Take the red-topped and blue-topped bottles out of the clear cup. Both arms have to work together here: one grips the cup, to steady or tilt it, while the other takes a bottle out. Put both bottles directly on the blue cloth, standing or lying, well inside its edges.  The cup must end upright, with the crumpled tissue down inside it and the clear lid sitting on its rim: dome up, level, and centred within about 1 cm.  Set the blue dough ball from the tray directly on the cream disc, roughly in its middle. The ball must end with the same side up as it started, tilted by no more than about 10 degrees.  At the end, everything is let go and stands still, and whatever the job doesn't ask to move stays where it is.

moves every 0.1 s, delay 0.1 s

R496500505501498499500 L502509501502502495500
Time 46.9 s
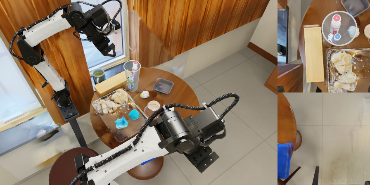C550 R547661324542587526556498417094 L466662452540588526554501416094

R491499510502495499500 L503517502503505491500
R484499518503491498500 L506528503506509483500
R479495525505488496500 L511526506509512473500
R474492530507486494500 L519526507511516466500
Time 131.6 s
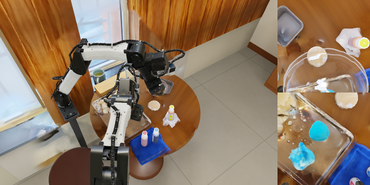C550 R492700388512588546595503469074 L521687418538591517532505405091

R503530529491514501500 L444465566494502505500
R503529524491514501500 L443483561493504509500
R503529519490513501500 L445491554492507510500
R503526512490512500500 L453497541491508508500
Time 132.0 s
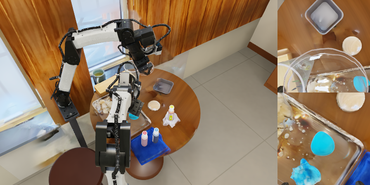C550 R492709400513592538591504458074 L504682447525595517538507408091

R503524508490510500500 L460499532492509505500
R502522504491509499500 L471495517493509501500
R502521503491508499500 L480491507494508498500
R502517498492506498500 L491483497496507495500
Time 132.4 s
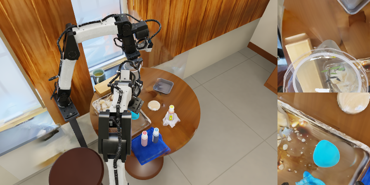C550 R492713404514593533588504452074 L494689460514598512536506407091

R502514495493504498500 L496478491497506493500
R502511492493503497500 L500475489497505492500
R502510492494503497500 L500475489497504492500
R502510493494502497500 L500475489497503492500
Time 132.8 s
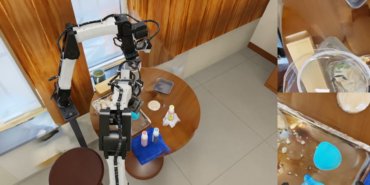C550 R492714405514594531586504450074 L492691461512599510533506406091

R502511493494502498500 L499474490498503492500
R502510494495502498500 L500476491498502492500
R502506495497501498500 L501481494499501494500
R501502497 L503489497499501496500
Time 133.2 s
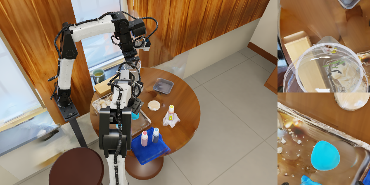C550 R492716404517595528586500448074 L491685459518598508531502405091

L503496499
L502501500
L501502500
L501502501
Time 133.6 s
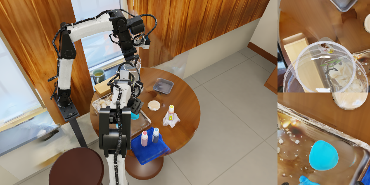C550 R492716404518595527586499448074 L492684458520598507530501405091

L501502501
L501502501
L501501501
L501501501
L501501501
L501501501
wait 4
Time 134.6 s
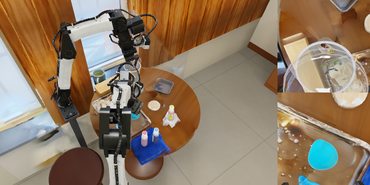C550 R492717403518595527586499448074 L492684458520598507530501405091

hold
R501507502 L501505501
R502514504 L501509501
R503525506 L500513501
R505532513 L500517501
R506535516 L501517501
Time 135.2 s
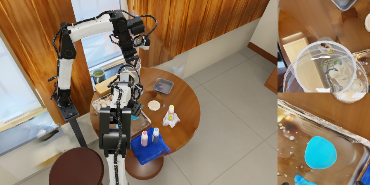C550 R492721402517595525586498448074 L491686458518598506530500405091

R506534517 L503514502
R505526516503500501500 L503511502502500497500
R506520516504500501500 L503509502502500497500
R506516515504500501500 L502505502502500497500
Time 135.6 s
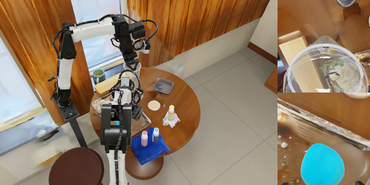C550 R492729404517595524586497448074 L491692458516599505530500405091

R506516512503500501500 L502502502502499496500
R505514510 L501500502502499496500
R505511509 L500500501502500497500
R504509508 L500499501502500497500
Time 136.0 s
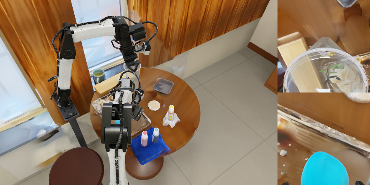C550 R493731405518595525585498448074 L492693458517598506530500405091

R504508508
R504508507 L499499501
R504508507 L498499501
R503507506 L499498501
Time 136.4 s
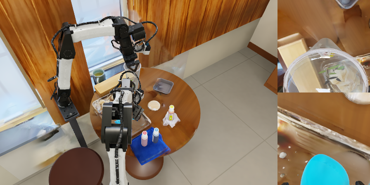C550 R494733406518595525585498448074 L492693458518598506530500405091

R501504505
R499500503
R498499502
R499499501
